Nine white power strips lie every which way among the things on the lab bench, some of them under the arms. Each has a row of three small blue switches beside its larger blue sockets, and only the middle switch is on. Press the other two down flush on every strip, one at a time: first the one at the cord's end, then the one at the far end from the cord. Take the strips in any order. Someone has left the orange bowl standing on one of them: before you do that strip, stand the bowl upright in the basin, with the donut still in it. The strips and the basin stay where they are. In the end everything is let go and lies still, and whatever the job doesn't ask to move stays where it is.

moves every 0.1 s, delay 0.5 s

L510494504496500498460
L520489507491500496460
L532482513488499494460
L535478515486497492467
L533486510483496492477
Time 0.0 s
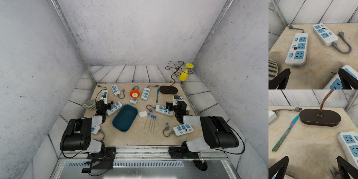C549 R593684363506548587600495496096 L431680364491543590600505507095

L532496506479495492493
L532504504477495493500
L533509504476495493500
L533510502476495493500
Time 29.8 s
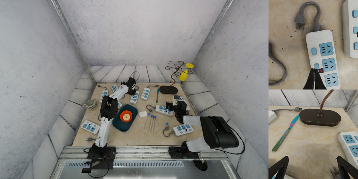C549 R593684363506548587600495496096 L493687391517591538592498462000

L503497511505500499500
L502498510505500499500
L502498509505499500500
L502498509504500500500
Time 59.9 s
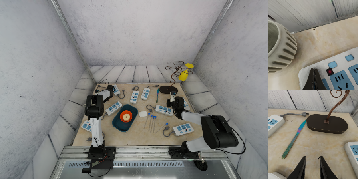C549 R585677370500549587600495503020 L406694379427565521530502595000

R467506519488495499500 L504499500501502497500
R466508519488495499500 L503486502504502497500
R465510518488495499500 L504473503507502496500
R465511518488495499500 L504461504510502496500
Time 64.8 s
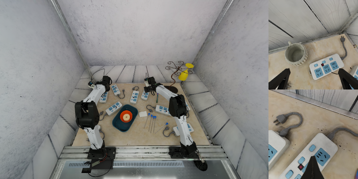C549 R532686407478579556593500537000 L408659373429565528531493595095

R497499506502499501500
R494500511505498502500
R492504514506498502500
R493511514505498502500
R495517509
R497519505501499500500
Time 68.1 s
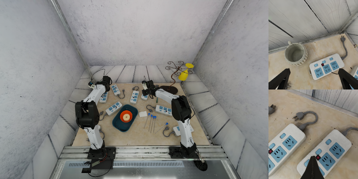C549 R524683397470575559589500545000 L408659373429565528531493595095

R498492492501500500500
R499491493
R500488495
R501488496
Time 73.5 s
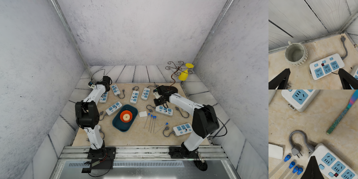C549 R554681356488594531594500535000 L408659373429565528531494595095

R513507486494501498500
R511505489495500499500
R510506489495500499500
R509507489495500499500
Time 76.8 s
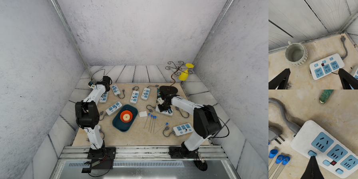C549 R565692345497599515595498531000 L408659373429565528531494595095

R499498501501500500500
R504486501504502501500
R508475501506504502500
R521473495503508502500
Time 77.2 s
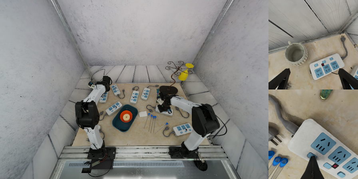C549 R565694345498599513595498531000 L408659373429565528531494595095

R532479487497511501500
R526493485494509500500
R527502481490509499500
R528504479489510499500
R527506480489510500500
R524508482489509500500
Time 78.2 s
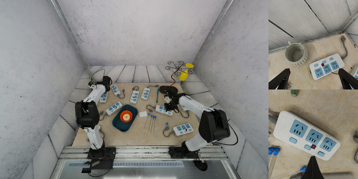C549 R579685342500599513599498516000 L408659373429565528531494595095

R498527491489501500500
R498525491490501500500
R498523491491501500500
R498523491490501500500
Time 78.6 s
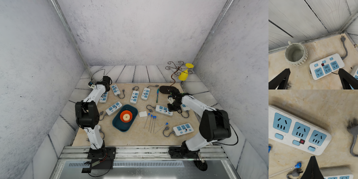C549 R585687339501600506600498509000 L408659373429565528531494595095

R498520491492501500500
R498516492493501500500
R497495499502501501500
R497475506510501502500
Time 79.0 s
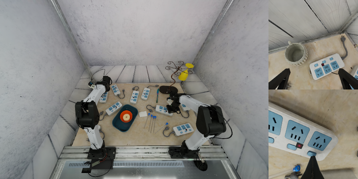C549 R585693338502600498600499510000 L408659373429565528531494595095

R500473496509503502500
R503476484506505501500
R508490467500507501500
R511500455495509501500
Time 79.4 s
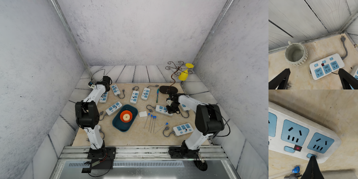C549 R585695337502600495600499510000 L408659373429565528531494595095

R511501456494510501500
R510499457495510501500
R510500457496510501500
R510503455495511501500
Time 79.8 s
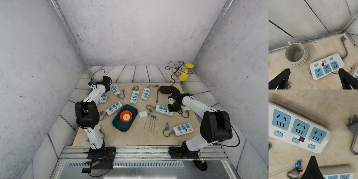C549 R586685337501600507600499508000 L408659373429565528531494595095

R510504453495511501500
R510506455495510502500
R509507457495510502500
R506506467495507502500
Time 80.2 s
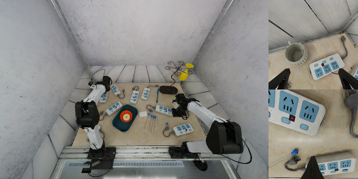C549 R590684324501600505600499500000 L408659373429565528531494595095

R503507473495505501500
R502508476495504502500
R502509477495504502500
R502508479496504501500
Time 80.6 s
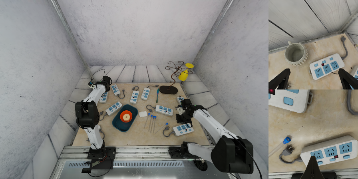C549 R595684311502600504599499490000 L408659373429565528531494595095

R501507483496502501500
R500506487497501501500
R500506488496501502500
R500507488496501502500
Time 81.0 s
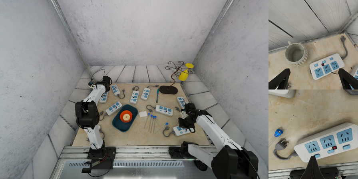C549 R597685303502600503599499483000 L408659373429565528531494595095

R500508487496501502500
R499509487497501502500
R498507490497501502500
R497505493497500501500
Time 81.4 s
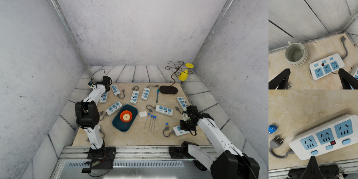C549 R598686299502600502598499480000 L408659373429565528531494595095

R497504495497500501500
R497504495497500501500
R498504495497500502500
R498504495497500501500
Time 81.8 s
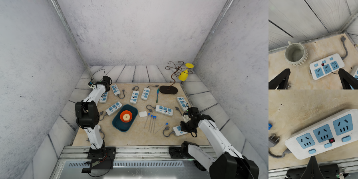C549 R599688297502600501598499478000 L408659373429565528531494595095

R497503496
R497503497
R499502498
R499501498
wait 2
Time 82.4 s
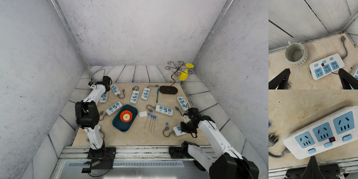C549 R599688296501600501598499478000 L408659373429565528531494595095

hold
hold
R499503505500500501500
R498507509500500502500
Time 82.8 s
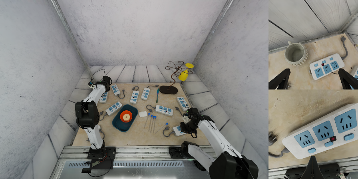C549 R599689295501600499598499478000 L408659373429565528531494595095

R498512506496500503500
R498514503493500503500
R498513500492501503500
R499511498492501503500
R499510498493501502500
R500510498494500502500
R500509498495501501500
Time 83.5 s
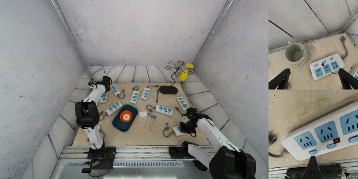C549 R598691295498600493598500478000 L408659373429565528531494595095

R500510497496500501500
R502500503505501498500
R504491508514500496500
R512487517520505494500
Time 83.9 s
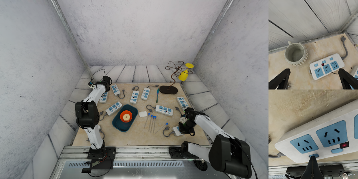C549 R597694294495598483598501478000 L408659373429565528531494595095

R520483525523509493500
R531487527521514492500
R538490527519517492500
R544492525518519491500
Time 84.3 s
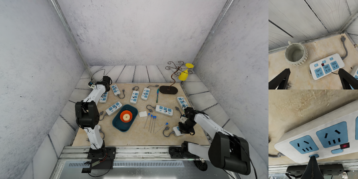C549 R597694294495598482598501478000 L408659373429565528531494595095

R547494523516520491500
R546496517513519491500
R543499511509517493500
R529504505504512496500
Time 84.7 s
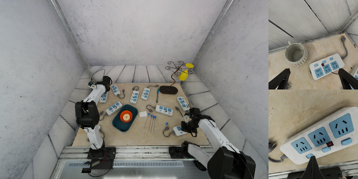C549 R602690298499600502595501469000 L408659373429565528531494595095

R517507501499507499500
R508508500497502500500
R504510499496501501500
R503510499495501502500
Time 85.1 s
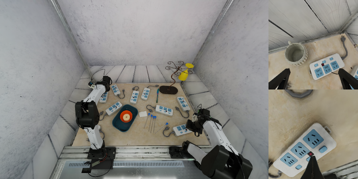C549 R614689301507599513586501448000 L408659373429565528531494595095

R503511498495501502500
R503511497495501502500
R502511496495501502500
R501510496496501501500
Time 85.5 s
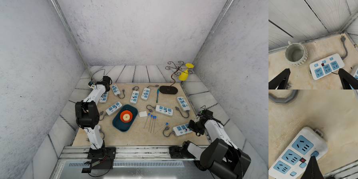C549 R618692300506599510581501442000 L408659373429565528531494595095

R501509496
R506496503505501495500
R511484508511501490500
R514481519510500491500
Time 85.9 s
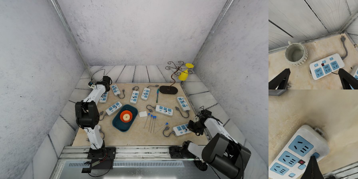C549 R617694300502600505581501442000 L408659373429565528531494595095

R517479530508499493500
R519483540503498496500
R519484546502497497500
R519484546502498497500
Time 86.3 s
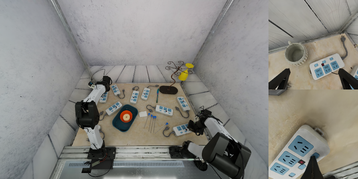C549 R617694300502600505581501442000 L408659373429565528531494595095

R519486546502498497500
R519487546502498497500
R519488547501498497500
R515491533501499497500
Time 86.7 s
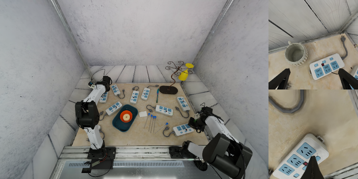C549 R620690307505599510583501444000 L408659373429565528531494595095

R514492533500499498500
R514493534500498498500
R517492544500497498500
R514494533
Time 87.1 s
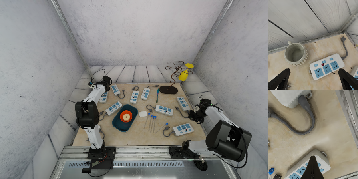C549 R625687321505599511585502448000 L408659373429565528531494595095

R514496532500498498500
R513497533499497499500
R515498540499496499500
R512499533499497498500
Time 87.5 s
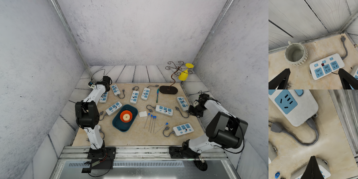C549 R628685332504599510587502451000 L408659373429565528531494595095

R510500525499497499500
R508501520499497499500
R509502521499497499500
R508502519499497498500
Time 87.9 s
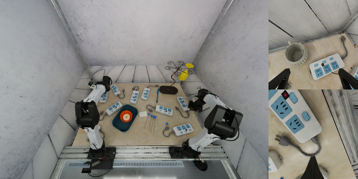C549 R631684343504599510588502452000 L408659373429565528531494595095

R507502516499497498500
R506501512500497498500
R506501510500497498500
R506503510500498498500
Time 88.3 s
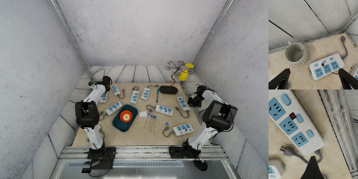C549 R634685352503600509589502454000 L408659373429565528531494595095

R507504512
R507504513500498498500
R506503511500498498500
R505501509501498498500
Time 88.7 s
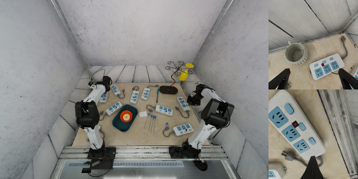C549 R635686356503600508589501455000 L408659373429565528531494595095

R505500506501498498500
R505500505
R505500506
R505500505
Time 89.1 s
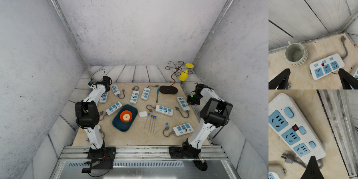C549 R635687358502600508590501456000 L408659373429565528531494595095

R505500505
R504500504
R503500503
R502500502
hold
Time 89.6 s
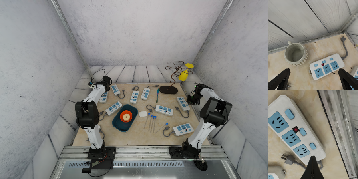C549 R636687358502600508590501457000 L408659373429565528531494595095

hold
hold
R500506504
R500512509501500502500
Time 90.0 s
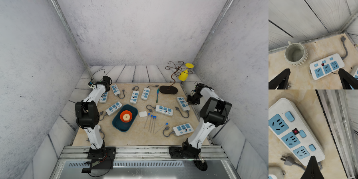C549 R636687359503600508591500458000 L408659373429565528531494595095

R500515508
R499514506500500502500
R498512502499500502500
R497512500
R497514499498500503500
R496516498497500503500
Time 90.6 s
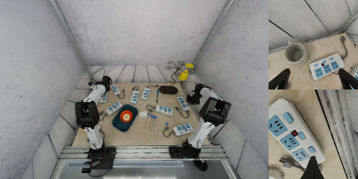C549 R637690360503600507591500458000 L408659373429565528531494595095

R495518495496500504500
R495518494495500504500
R494521492494500504500
R493524491493500505500
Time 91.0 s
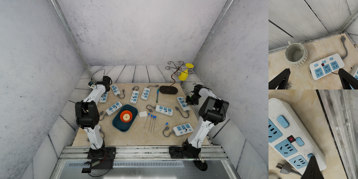C549 R637693361503600506591500458000 L408659373429565528531494595095

R495509493497500503500
R496494496500500501500
R499481507507499497500
R501468518514498494500
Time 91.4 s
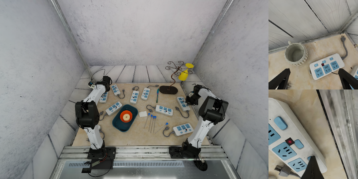C549 R637694361503600506591500458000 L408659373429565528531494595095

R502465532519496492500
R502463543523495490500
R501471539520496491500
R500479542519495492500
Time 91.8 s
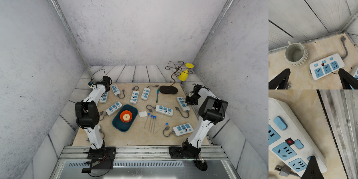C549 R637694361502600505591500458000 L408659373429565528531494595095

R499482544519495492500
R498487539516495493500
R496494532512496495500
R497505517506497498500
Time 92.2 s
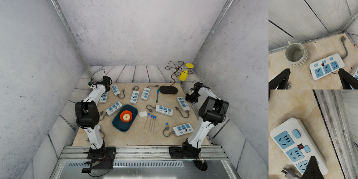C549 R638689369508598519592500461000 L408659373429565528531494595095

R498514506500498500500
R499521499497499501500
R497523496495500502500
R498521496496500502500
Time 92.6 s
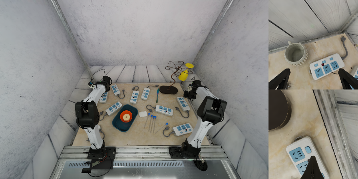C549 R636686380513593534594499466000 L408659373429565528531494595095

R498518497496500502500
R498516497497500502500
R498516497497500502500
R498515496497500501500
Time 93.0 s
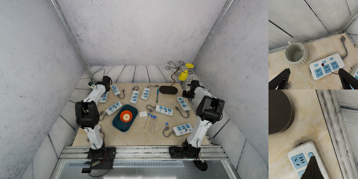C549 R636689383513593535595499468000 L408659373429565528531494595095

R497518495496500502500
R496522493495500502500
R495526490493500503500
R495527488492500503500
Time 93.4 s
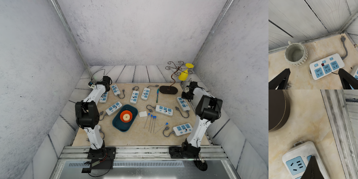C549 R635694382512594531595499468000 L408659373429565528531494595095

R494528487492500504500
R496514490495500502500
R497499495499500501500
R499486499503500499500
R500472503506500498500
R508468496506500498500
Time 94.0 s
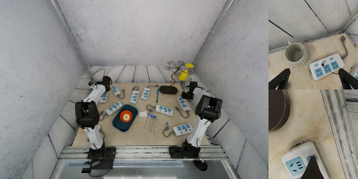C549 R635694382512594531595499468000 L408659373429565528531494595095

R516463490506500498500
R519455474505500499540
R519452460504501499540
R503451450502500500540
R484450450502499501540
R474460463502499501540
R472473476502498502530
